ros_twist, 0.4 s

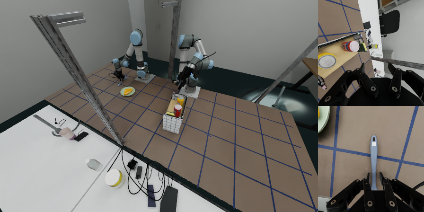R 253 -630 24, 0 0 -100, 20 -98 0, 36. L 545 329 432, 80 -18 -57, 55 -18 82, 80. Camera 1221 500 955, -60 -30 -74, -45 89 1

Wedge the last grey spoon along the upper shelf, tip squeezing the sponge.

right_twist: {linear: {x: 0.000, y: 0.000, z: -0.004}, angular: {x: 0.00, y: 0.00, z: 0.00}}
right_gripper: {position: 0.000}
left_twist: {linear: {x: 0.000, y: 0.000, z: 0.000}, angular: {x: 0.00, y: 0.00, z: 0.00}}
left_gripper: {position: 0.080}
